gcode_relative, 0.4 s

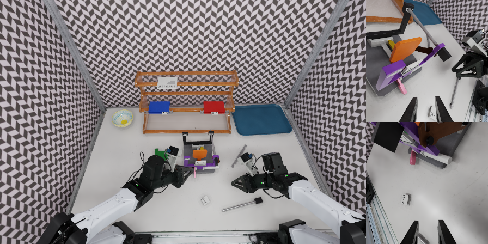R 211 -145 79, 22 72 -65, 48 -67 -57, 27. L 242 56 141, 45 -78 -43, -58 -62 52, 25. Camera -104 64 875, 64 1 -77, -1 -100 -2

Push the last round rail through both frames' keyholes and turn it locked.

T1 G91 G1 X-20.5 Y-4.5 Z-10.6 A-12.2 B-4.3 C10.2 S25.9
T2 G91 G1 X0.0 Y0.0 Z0.0 A0.0 B0.0 C0.0 S24.4
